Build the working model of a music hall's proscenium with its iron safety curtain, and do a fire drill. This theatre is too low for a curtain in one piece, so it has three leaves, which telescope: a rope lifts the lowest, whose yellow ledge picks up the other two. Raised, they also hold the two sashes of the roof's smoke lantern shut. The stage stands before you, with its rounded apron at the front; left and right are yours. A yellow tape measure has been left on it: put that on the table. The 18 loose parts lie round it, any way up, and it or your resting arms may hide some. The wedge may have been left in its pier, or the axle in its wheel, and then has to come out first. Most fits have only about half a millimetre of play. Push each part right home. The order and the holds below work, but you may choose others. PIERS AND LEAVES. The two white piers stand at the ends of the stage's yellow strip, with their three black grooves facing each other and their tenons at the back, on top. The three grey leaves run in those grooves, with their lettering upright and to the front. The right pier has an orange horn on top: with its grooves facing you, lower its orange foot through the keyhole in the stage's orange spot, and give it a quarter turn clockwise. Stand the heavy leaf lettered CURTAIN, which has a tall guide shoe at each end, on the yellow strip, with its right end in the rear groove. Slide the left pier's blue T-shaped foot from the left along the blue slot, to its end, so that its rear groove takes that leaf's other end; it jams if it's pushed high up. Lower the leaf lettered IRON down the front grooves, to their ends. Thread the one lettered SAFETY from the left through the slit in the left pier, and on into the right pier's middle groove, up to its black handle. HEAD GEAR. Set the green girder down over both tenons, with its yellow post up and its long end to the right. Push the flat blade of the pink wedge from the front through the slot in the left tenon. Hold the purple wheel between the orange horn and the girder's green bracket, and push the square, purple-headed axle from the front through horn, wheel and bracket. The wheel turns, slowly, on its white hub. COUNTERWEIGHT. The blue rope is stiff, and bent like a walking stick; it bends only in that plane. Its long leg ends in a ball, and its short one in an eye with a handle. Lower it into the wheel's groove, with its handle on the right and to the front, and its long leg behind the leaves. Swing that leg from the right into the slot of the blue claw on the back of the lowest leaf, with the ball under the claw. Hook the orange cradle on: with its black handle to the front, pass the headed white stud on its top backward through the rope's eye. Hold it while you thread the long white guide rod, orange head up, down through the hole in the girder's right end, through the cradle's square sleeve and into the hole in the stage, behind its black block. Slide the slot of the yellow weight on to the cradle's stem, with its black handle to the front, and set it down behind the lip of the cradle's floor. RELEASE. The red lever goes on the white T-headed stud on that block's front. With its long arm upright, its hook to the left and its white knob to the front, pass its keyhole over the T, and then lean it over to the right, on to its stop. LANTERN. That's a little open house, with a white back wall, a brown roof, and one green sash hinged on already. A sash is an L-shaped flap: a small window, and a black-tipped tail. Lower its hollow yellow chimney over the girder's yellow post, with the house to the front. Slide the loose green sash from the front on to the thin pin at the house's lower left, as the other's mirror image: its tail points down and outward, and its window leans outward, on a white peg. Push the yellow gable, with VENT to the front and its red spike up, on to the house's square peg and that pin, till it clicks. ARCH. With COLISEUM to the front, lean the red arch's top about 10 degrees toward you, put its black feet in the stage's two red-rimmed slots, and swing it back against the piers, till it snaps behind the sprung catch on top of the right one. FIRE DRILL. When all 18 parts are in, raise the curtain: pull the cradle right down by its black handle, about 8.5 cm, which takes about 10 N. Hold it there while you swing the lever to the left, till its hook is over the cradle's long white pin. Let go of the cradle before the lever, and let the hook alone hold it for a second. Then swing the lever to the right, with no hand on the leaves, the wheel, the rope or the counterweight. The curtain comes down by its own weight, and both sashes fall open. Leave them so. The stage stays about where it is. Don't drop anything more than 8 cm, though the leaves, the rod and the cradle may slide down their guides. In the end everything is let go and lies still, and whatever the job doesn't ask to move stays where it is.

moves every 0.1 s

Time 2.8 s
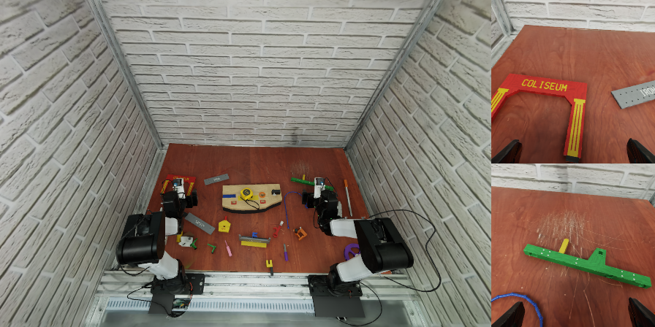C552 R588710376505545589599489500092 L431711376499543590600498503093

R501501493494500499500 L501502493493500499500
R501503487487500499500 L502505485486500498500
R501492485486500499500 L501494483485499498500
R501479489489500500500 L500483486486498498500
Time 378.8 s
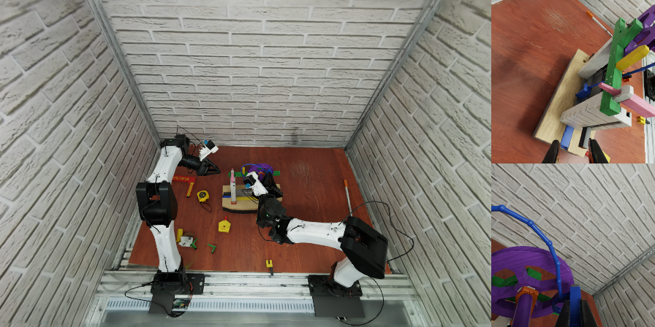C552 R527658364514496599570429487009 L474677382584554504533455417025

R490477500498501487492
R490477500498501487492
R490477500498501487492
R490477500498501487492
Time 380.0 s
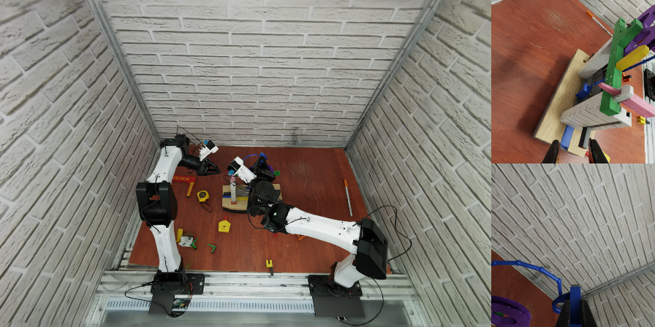C552 R517634365513496599545411491009 L474677382584554504533455417025

R483499506497498488492
R486505505498498491492
R488508503498498494492
R489509503499498495492
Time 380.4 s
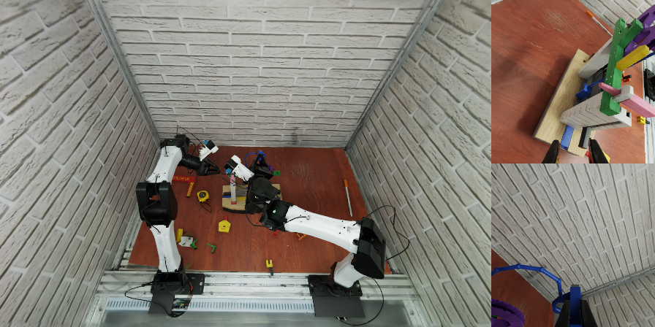C552 R516633365513497599541409492009 L474677382584554504533455417025

R489508503499498495492
R489509503499498495492
R490507503499499497492
R493504502
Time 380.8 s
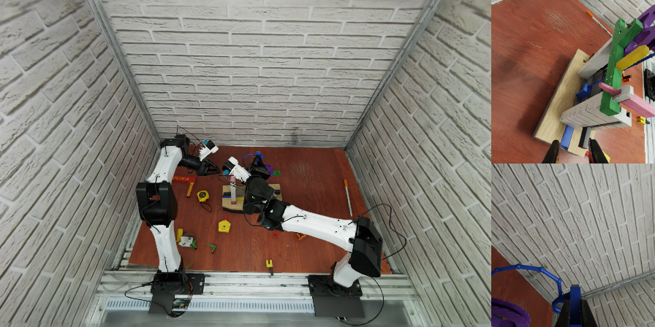C552 R514635366512498599537407493009 L474677382584554504533455417025

R497499500
R499498499
hold
hold
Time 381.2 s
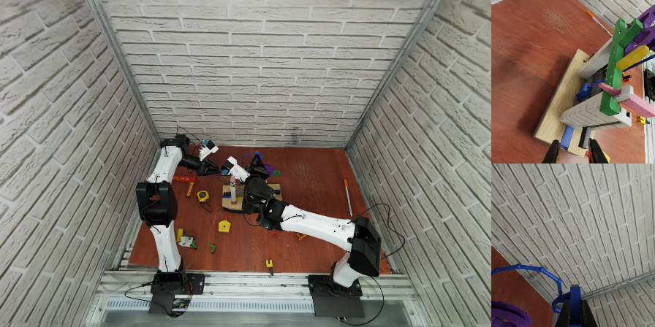C552 R513635366512498599537407493009 L474677382584554504533455417025

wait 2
R501500503499497500492
R502500505499495500492
R503499505499496501492
R505498506499495501492
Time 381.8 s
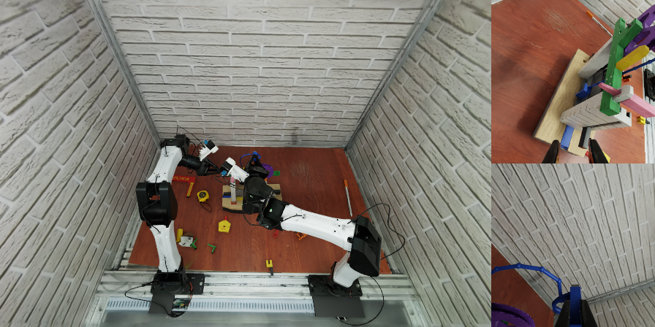C552 R511635367508498600536407496009 L474677382584554504533455417025

R507496506498494501492
R508494507498492502492
R509492507498492503492
R509492504499494504492
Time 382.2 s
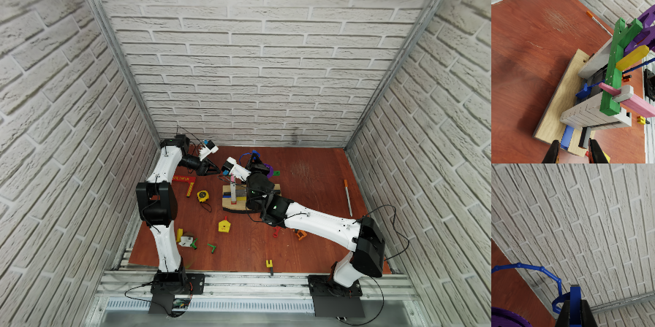C552 R511636369500501600535406501009 L474677382584554504533455417025

R508493502500496504492
R507494500500498503492
R509495500500500503492
R510494500501501503492
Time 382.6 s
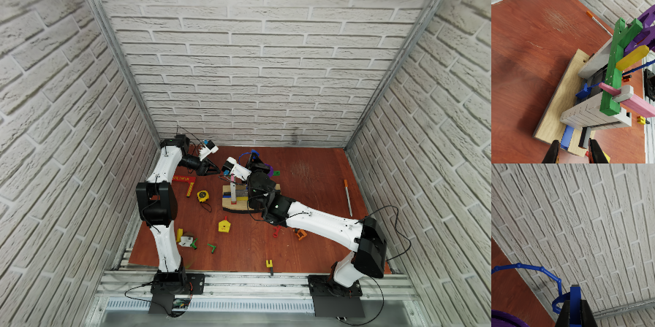C552 R511636370497502600536407503009 L474677382584554504533455417025

R511494500501501503492
R509495500
R507498500
R503502501
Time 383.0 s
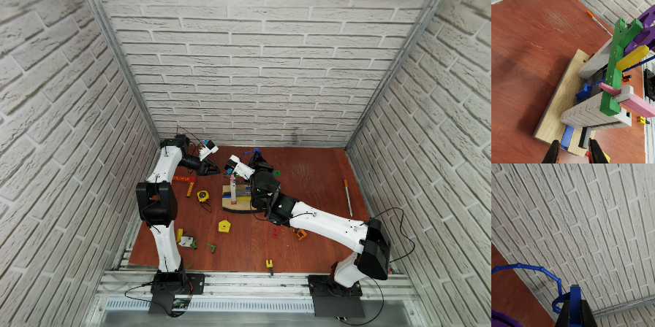C552 R513633369497501600538408502009 L474677382584554504533455417025

R501503501
R500502501
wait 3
R504498501500501500492
R509496502499501499492
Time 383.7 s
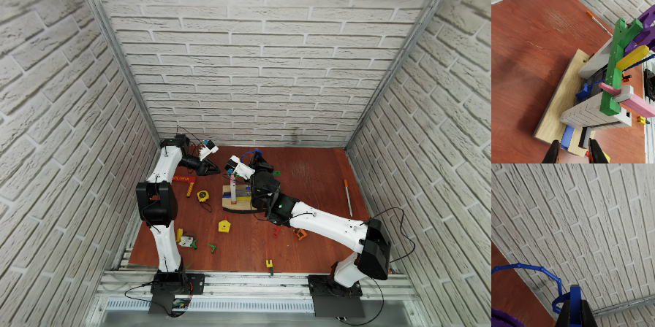C552 R513634369497501600538407502009 L474677382584554504533455417025

R514497502499501500492
R518498502499500501492
R520500501500500503492
R518501501500500504492
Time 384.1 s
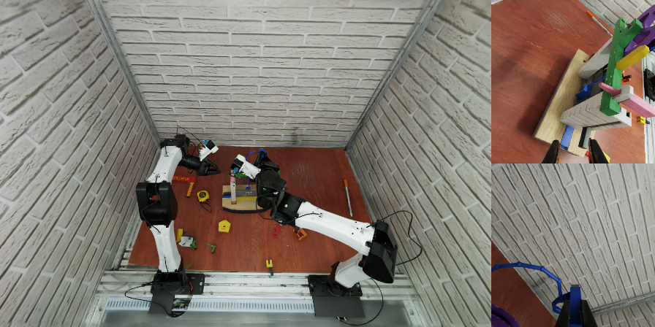C552 R519634370498502600539408502009 L474677382584554504533455417025

R517502501500500504492
R515501500500499505492
R514501499500499506492
R514501499500499506492
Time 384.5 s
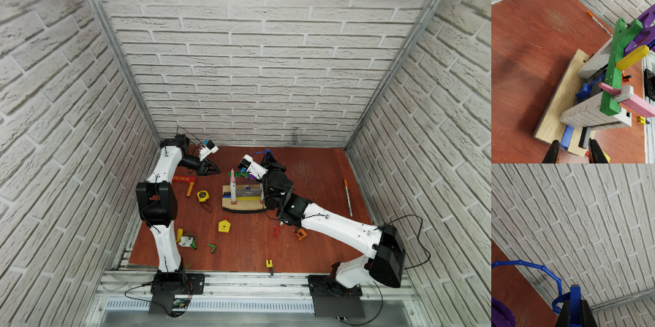C552 R524636370498502600542410503009 L474677382584554504533455417025

R514502500500499506492
R514504500500499506492
R514504500500499507492
R514504500501499507492
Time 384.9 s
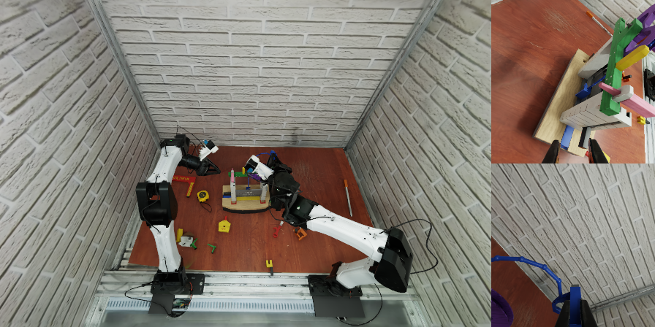C552 R529638371498503600547412503009 L474677382584554504533455417025

R509501500501499505492
R507501499501499505492
R506500499501499505492
R507502499501499505492
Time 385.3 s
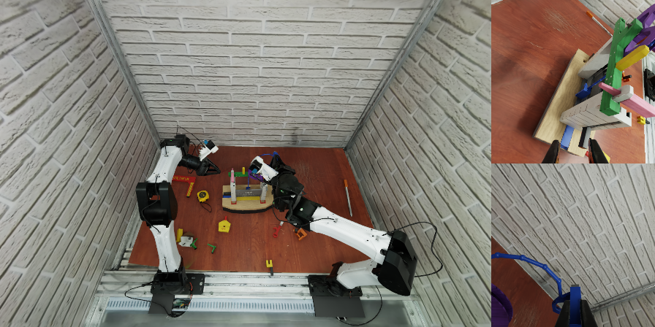C552 R532640370498502600551414503009 L474677382584554504533455417025

R506500500500500504492
R505501500500500503492
R506501500500500503492
R507503500500500504492
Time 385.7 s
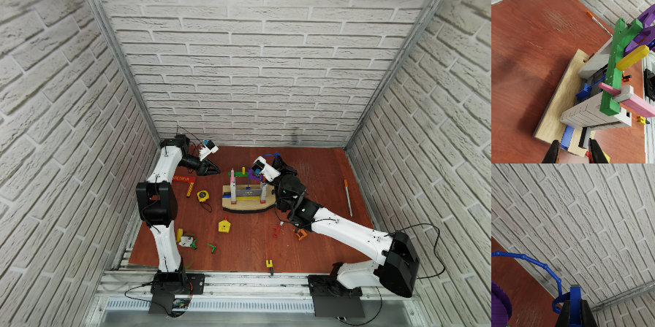C552 R534641371498503600553415503009 L474677382584554504533455417025

R507502500501500503492
R504500499
R502498499
R501496499
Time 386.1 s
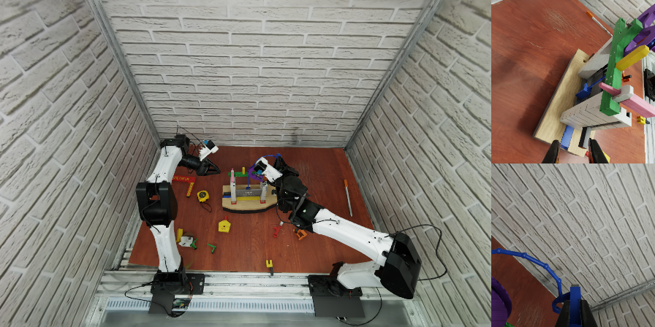C552 R535642371498502600554416503009 L474677382584554504533455417025

R500496499
R501497499
R501497500
R500497500
hold
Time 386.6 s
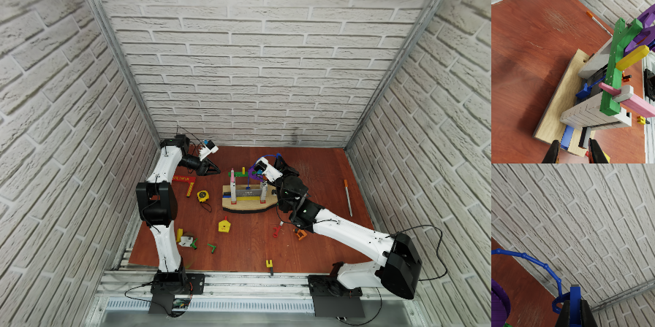C552 R535642370497502600555416503009 L474677382584554504533455417025

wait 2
R507500500500500503492
R514501501501499505492
R518508501501499507492
R517514501500499508492
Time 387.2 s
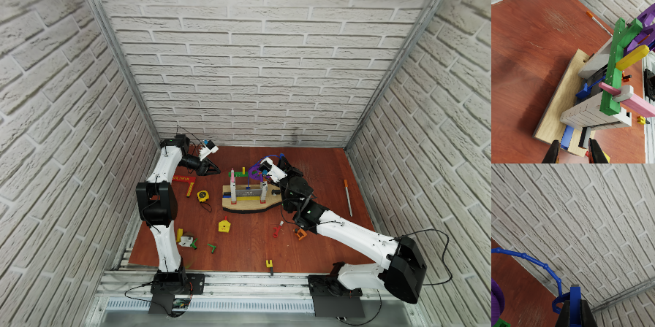C552 R539643371496501600558419503009 L474677382584554504533455417025

R512518501500499509492
R510519501500499509492
R508520501500500509492
R508520501500500510492
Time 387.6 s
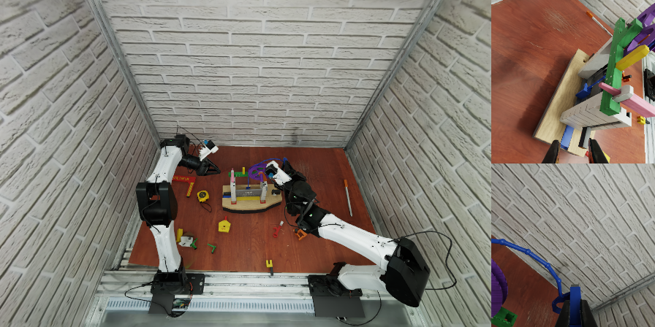C552 R543649371497501600565424503009 L474677382584554504533455417025

R506521501500500510492
R505522501500499511492
R503523501500499511492
R501525502500499511492
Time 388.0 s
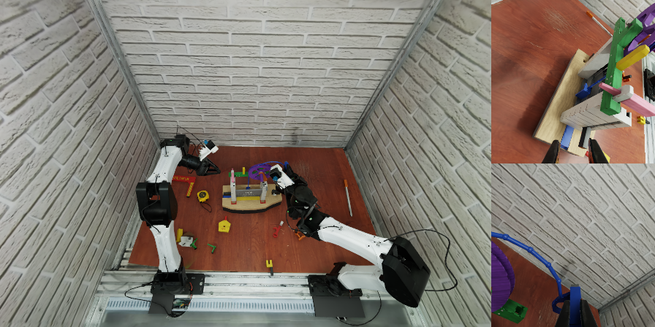C552 R545655370496500600573431503009 L474677382584554504533455417025

R497527502499500511492
R495530502498500512492
R492530502498500513492
R490530501499500514492
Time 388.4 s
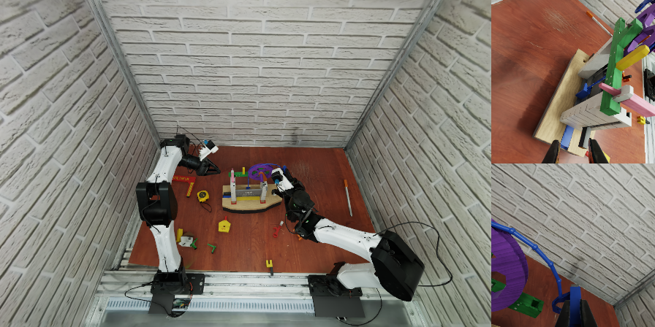C552 R544662371495500600580441504009 L474677382584554504533455417025

R489528501499500515492
R488524500499501516492
R492517500499501513492
R492515500499502513492
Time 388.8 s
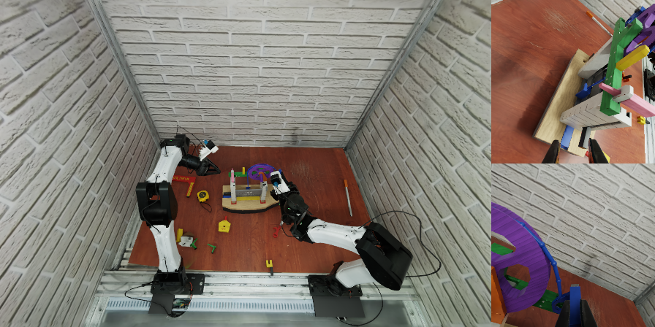C552 R540668371494500600588453506009 L474677382584554504533455417025

R494514500498502513492
R493515500498502512492
R495514500498502511492
R495513500498502511492
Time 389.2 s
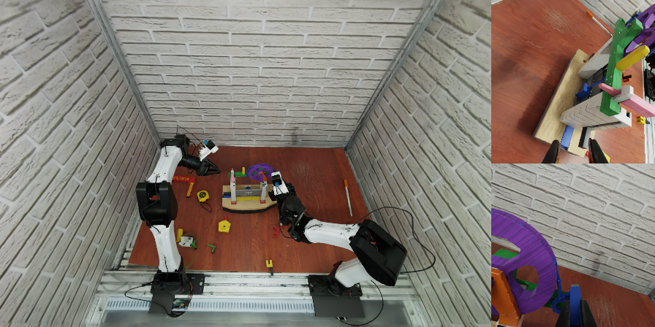C552 R538670371493499600593465506009 L474677382584554504533455417025

R496513500498502511492
R497512501498502511492
R498511501498502511492
R498511501498503511492
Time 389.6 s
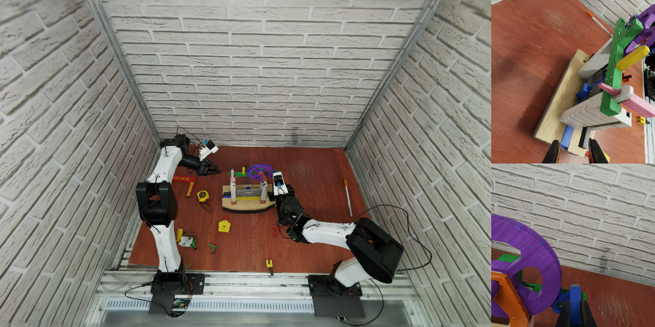C552 R537671371493499600597476507009 L474677382584554504533455417025

R499511501498503511492
R499511501498503511492
R499510501498503511492
R500510501498503508492
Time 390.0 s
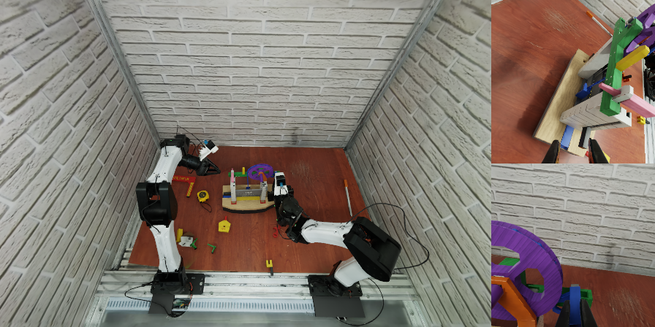C552 R536672371493499600599488507009 L474677382584554504533455417025

R501509501498503505492
R501508501498503502492
R501508501498503500492
R501508501498503499492
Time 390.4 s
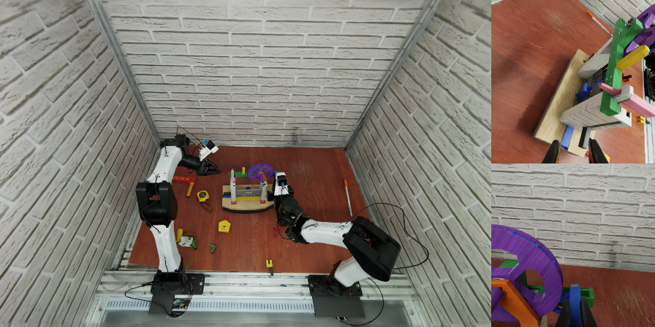C552 R536672371493499600599492507009 L474677382584554504533455417025

R501508501498503498492
R501508501499502498492
R500506501
R501503501
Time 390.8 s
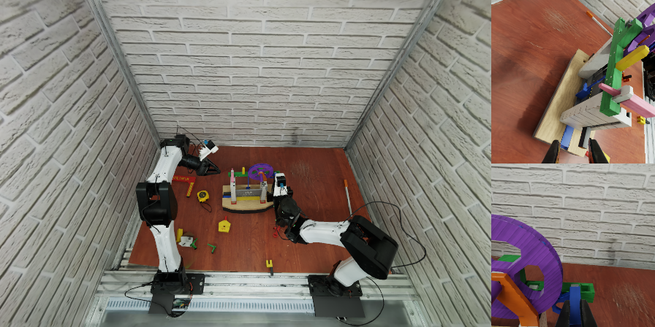C552 R536674371494500600599492506009 L474677382584554504533455417025

hold
hold
hold
R499500500500500499514
R500500500500500499514
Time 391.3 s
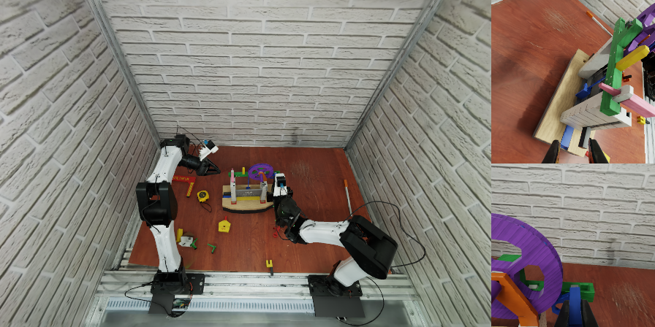C552 R536674371496500600600492504016 L474677382584554504533455417025

R499500500500500499512
R497501500
R497501500
R497501500
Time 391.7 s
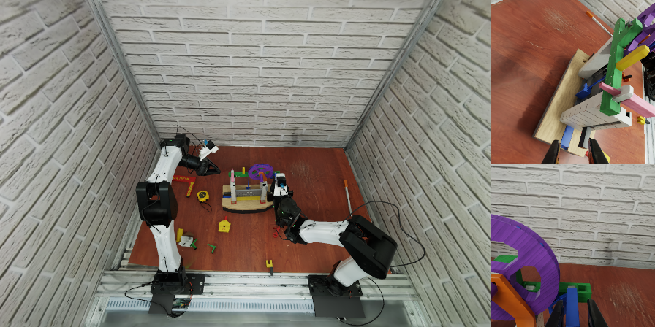C552 R537674371496500600600491503022 L474677382584554504533455417025

R497501500
R498501500
hold
hold
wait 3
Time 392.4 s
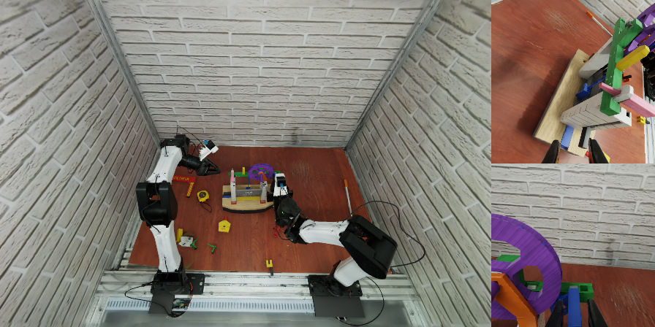C552 R536674371496500600599491504022 L474677382584554504533455417025

hold
hold
hold
hold
R503501490499501500500
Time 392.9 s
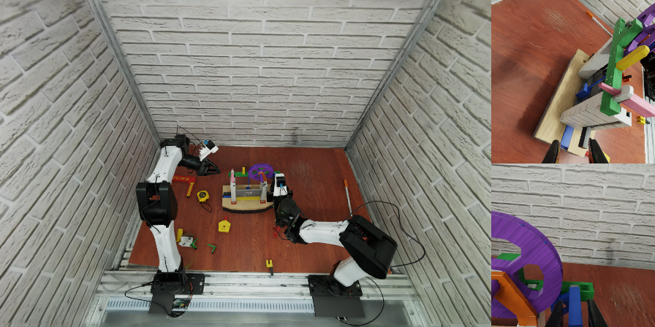C552 R536674371495500600599490505022 L474677382584554504533455417025

R505502480499503500500
R501506471497496496500
R495509464496488493500
R494517462493474488500
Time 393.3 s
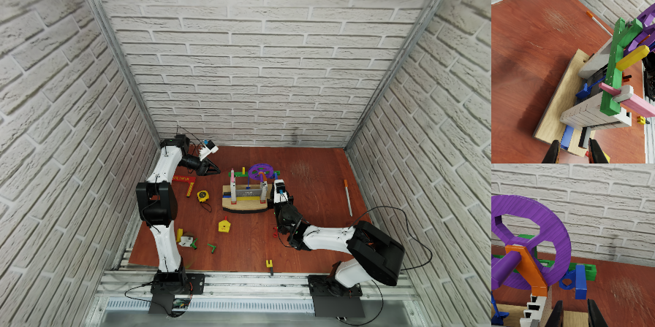C552 R535676363489504599598486512022 L474677382584554504533455417025

R491525461489461483500
R501533452485449483500
R510538444482441484500
R529530441482445492500
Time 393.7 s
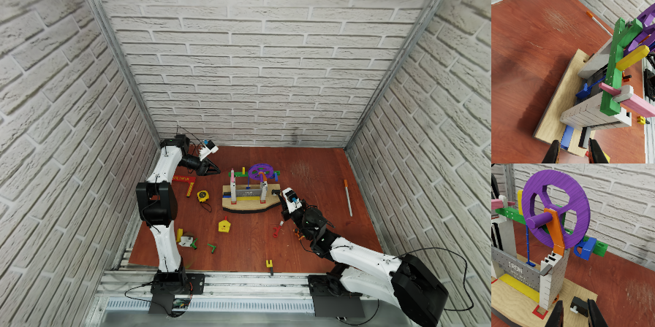C552 R540679354457514589586479545022 L474677382584554504533455417025

R538523439481448499500
R548512451481463506500
R556503461482475512500
R556495477485490513500
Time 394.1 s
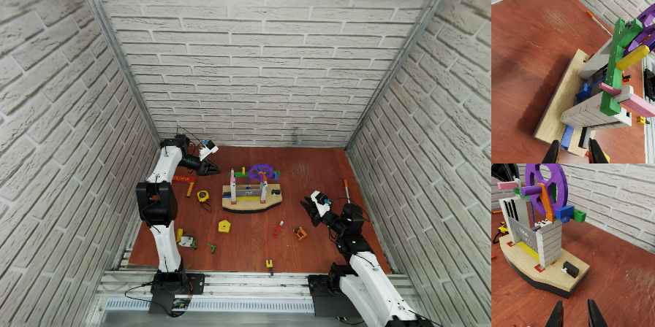C552 R566680346439524575576489565022 L474677382584554504533455417025

R548485492492499512500
R526488495496499508500
R518495498497500506500
R506499496498499504500
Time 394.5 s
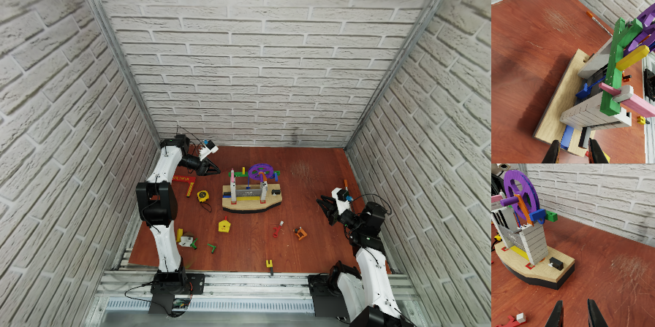C552 R577677346440523577579498562022 L474677382584554504533455417025

R500498496499498502500
R497497497
R498496497
R498496498
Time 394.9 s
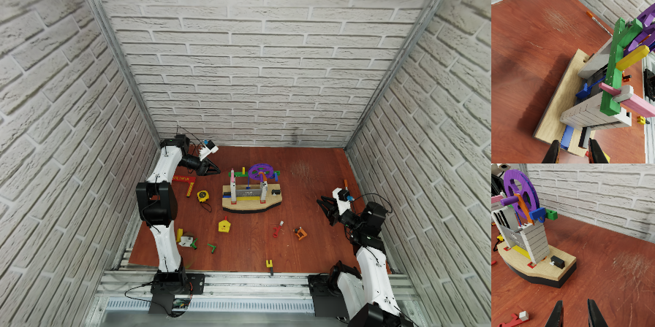C552 R578677346439523576578501562022 L474677382584554504533455417025

R498497498
R499497499
R500498499
R500498499
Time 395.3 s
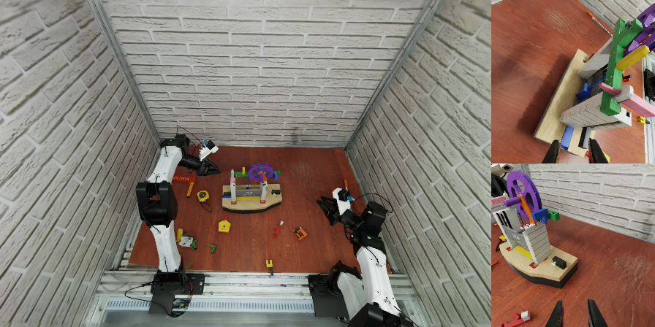C552 R578677345438523575578502563022 L474677382584554504533455417025

hold
hold
hold
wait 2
L506490497504504493500
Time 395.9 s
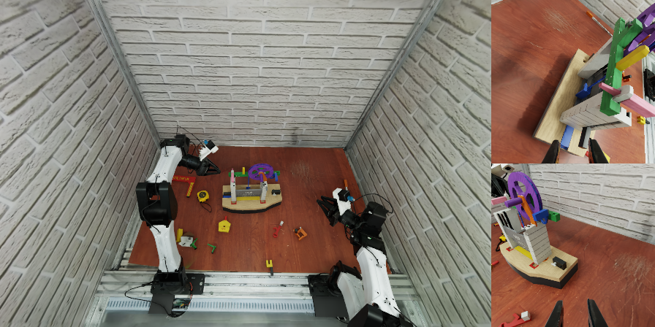C552 R578677345438523575578501563022 L475677381584554504533455417025

L512480493509508486500
L516470490514510477500
L518464489518512472500
L519460487522511468500
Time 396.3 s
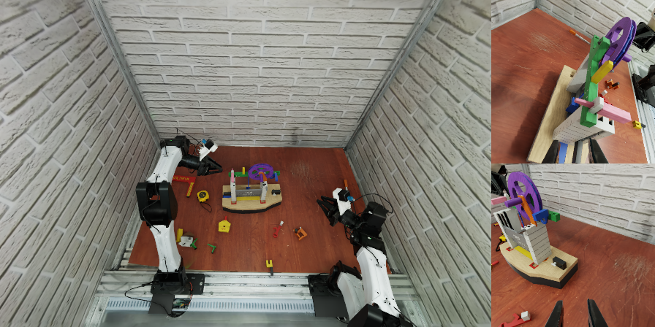C552 R578677345438523575578501563022 L478670379593538501517461410025

L520458486525511466500
L524467482529512473500
L529475479533513480500
L536483475535516487500
